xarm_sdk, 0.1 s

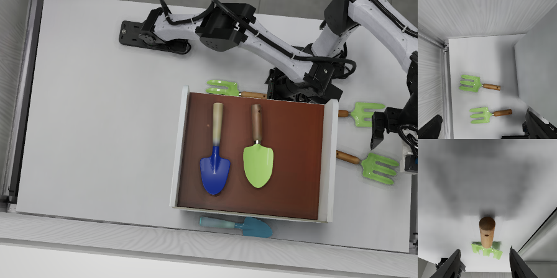R 125 119 55, 2 -37 -93, 100 3 0, 55. L 274 389 321, 48 -1 -88, 0 -100 1, 92. Camera 484 9 1367, -15 -2 -99, -16 99 0
right.set_servo_cartesian([124.6, 118.8, 54.8, 179.8, 21.8, 91.9])
right.set_gripper_position(512)
left.set_servo_cartesian([274.3, 389.4, 321.1, 179.5, -28.6, 0.3])
left.set_gripper_position(850)

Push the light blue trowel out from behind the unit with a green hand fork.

right.set_servo_cartesian([125.5, 120.3, 19.7, 179.9, 22.4, 92.0])
right.set_gripper_position(522)
left.set_servo_cartesian([274.4, 389.3, 321.4, 179.5, -28.7, 0.3])
